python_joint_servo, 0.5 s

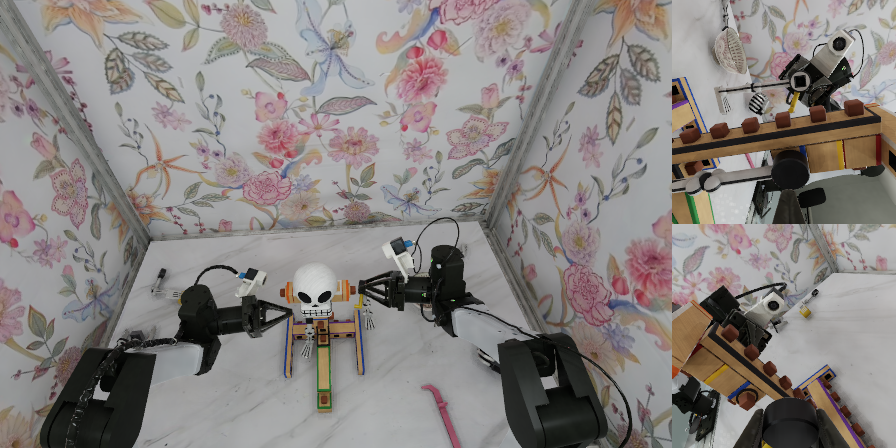R joints 6 98 54 23 -69 18, 382 -104 202, 23 96 -13, 76 -26 -59, 32. L joints -11 105 45 57 74 -75, 343 72 178, 8 -100 -2, -20 -4 98, 0. Camera -60 -28 866, 70 -3 -72, -6 -100 -2
right.servo_j([0.108, 1.707, 0.949, 0.408, -1.205, 0.313])
right.gripper.move(0.032)
left.servo_j([-0.194, 1.840, 0.785, 0.987, 1.295, -1.312])
left.gripper.move(0.000)

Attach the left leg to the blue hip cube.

right.servo_j([0.192, 1.689, 0.861, 0.539, -1.334, 0.424])
right.gripper.move(0.000)
left.servo_j([-0.216, 1.844, 0.734, 1.115, 1.280, -1.321])
